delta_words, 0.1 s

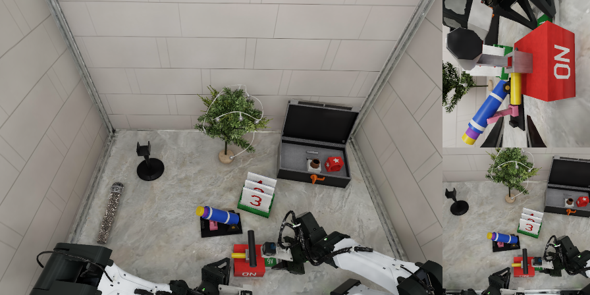R 185 889 265, -59 81 2, -3 0 -100, 38. L 26 823 234, 50 43 75, 0 87 -50, 26. Camera 922, 1 76 65, 100 -1 0

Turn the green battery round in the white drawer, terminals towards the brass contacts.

R right 0 close 2 L right 0 tipaway 0 open 1
